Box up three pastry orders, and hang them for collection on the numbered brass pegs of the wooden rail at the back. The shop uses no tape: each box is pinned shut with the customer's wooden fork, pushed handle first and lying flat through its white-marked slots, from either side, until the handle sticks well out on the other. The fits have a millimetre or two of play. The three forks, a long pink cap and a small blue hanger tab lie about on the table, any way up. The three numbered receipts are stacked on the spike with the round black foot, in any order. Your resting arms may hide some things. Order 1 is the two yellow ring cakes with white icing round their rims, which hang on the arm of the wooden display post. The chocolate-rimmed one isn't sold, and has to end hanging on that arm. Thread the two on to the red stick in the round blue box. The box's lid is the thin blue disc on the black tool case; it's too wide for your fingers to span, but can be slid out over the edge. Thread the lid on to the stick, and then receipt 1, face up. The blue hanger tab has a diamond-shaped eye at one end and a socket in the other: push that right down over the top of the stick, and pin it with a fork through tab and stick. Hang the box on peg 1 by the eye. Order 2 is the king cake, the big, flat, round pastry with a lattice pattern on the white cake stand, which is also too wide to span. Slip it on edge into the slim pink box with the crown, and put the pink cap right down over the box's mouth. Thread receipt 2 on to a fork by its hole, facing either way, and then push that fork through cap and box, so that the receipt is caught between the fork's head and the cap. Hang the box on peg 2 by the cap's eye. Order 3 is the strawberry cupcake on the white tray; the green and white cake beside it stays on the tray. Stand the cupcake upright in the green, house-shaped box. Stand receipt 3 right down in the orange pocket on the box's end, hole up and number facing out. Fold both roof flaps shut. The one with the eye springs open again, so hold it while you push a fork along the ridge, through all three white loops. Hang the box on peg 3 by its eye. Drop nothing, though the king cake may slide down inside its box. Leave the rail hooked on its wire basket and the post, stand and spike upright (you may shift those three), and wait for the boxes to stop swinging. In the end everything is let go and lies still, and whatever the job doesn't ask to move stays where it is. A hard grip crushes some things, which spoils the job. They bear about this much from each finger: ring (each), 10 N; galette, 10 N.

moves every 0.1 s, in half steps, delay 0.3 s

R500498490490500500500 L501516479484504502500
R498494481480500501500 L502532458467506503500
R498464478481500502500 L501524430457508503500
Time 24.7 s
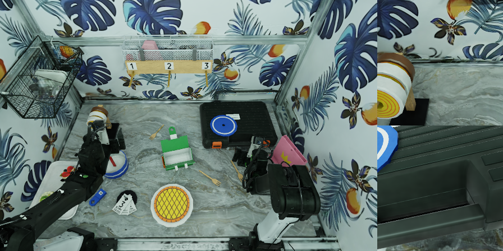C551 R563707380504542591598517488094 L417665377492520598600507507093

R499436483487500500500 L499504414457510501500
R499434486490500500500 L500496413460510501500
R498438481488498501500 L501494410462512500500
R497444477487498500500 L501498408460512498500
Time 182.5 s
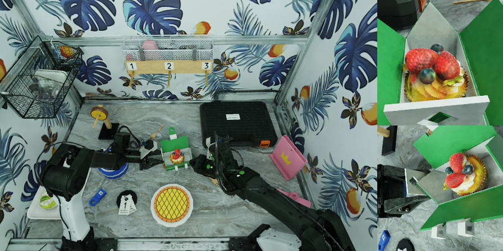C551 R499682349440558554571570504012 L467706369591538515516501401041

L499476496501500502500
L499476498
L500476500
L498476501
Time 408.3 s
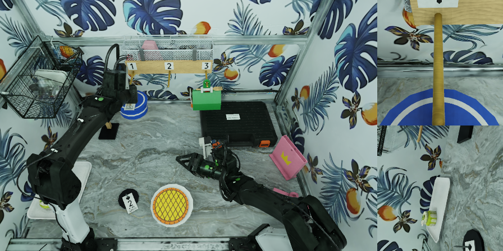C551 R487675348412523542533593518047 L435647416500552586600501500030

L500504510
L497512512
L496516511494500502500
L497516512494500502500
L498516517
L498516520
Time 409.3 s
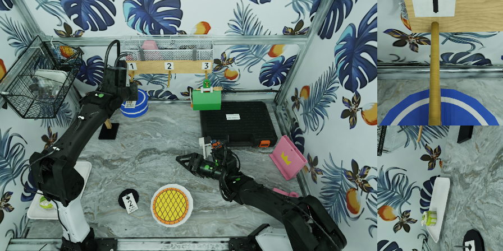C551 R487675348412523542533593518047 L436645417500553585600501499030

L500514526
L500514526
L501514524
L500514526
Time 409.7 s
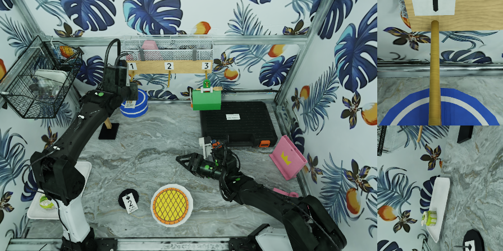C551 R487675348412523542533593518047 L436645417500554584600501499030

L501514524
L501514524
L500514526
L500514526
L500514526
L500514526
L500514526
L501512520
L500512516506500498500
L499512506506500498500
L500512497
L498512494
L494510489
L494502482
L493492475
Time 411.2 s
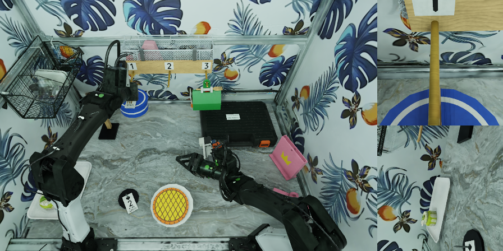C551 R487675348412523542533593518047 L436647417500553585600501499030

L493492472
L494492469
L494486469500500500500
L493482472
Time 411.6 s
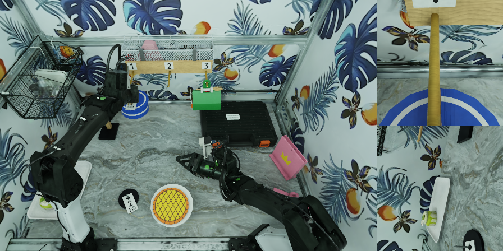C551 R487675348412523542533593518047 L436649417500553585600501499030

L493478475
L491480476
L490484477
L490484477
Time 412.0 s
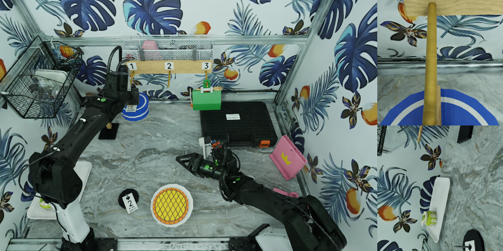C551 R487675348412523542533593518047 L436649416500553585600501499030

L492484481
L494488489
L495502494
L497514500
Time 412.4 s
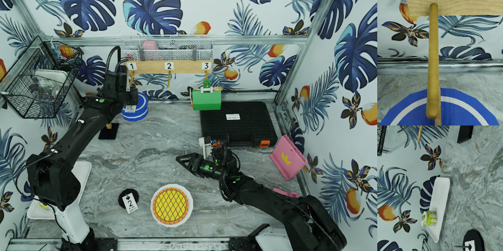C551 R487675348412523542533593518047 L436647414501552585600501499030

L497516500
L498510501
L498508501
L498506501
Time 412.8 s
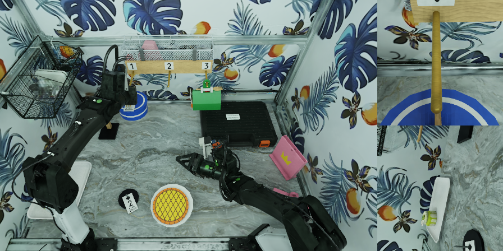C551 R487675348412523542533593518047 L435646413501552586600500499030

L500506503
L500506503
L500506503
L500506503
L501504504
L499506506
L500502510
L500498516497500500500
L502494519
L503488520
L503488513
